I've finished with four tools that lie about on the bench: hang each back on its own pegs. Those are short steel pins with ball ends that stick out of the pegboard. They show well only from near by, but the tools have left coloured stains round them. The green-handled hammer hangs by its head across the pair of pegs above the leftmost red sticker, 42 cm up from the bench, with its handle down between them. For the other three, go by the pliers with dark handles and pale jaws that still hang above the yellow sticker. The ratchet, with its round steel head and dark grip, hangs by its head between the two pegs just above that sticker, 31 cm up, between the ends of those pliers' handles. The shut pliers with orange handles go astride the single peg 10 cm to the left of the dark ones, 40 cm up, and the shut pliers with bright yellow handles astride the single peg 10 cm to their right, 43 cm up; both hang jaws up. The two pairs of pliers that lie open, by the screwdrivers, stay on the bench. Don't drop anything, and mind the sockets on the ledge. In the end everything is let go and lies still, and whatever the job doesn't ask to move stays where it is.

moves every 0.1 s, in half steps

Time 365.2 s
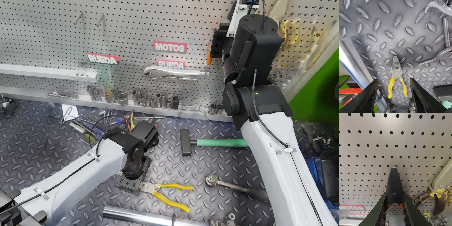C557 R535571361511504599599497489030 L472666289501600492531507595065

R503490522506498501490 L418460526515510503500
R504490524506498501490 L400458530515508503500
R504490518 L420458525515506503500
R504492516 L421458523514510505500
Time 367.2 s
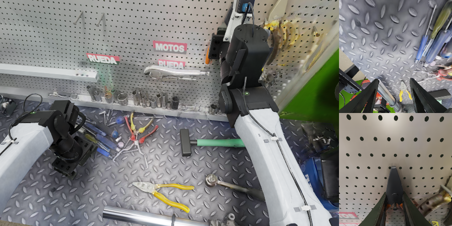C557 R536577367511500599599498489030 L431658298505600494543503590065

R500510498 L456466515511500510500
R500510498 L458470514511500510500
R499510496 L464474513509500510500
R499510496 L470474511509500510500
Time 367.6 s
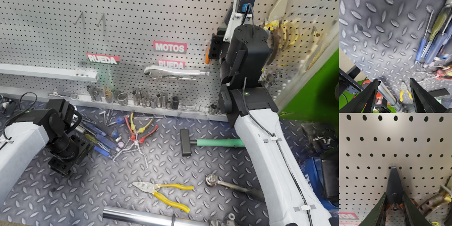C557 R536577367511499599599499489030 L429657299505600494544503590065

R499510496 L472474511509498510500
R499510496 L472474511509498510500
R497510497 L472474511509496510500
R500508498 L475478508509498510500
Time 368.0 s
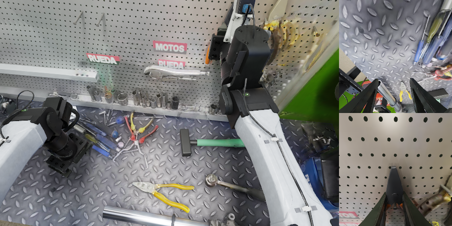C557 R536577366510499600600499490030 L428656300504600496544502590065

R500508500 L482484504506498509500
R500508500 L490486500506500507500
R498508500 L494486501505500505500
R500508500 L497488503
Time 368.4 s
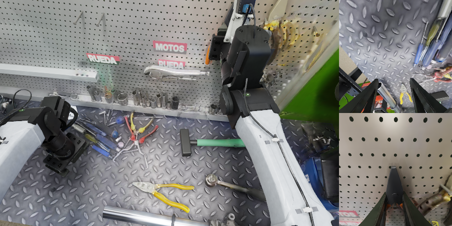C557 R536577366509499600600498491030 L426654300500600497544502590065

R500508502 L499492502
R500506502
R499506502
R500506502
R500506502498502500527
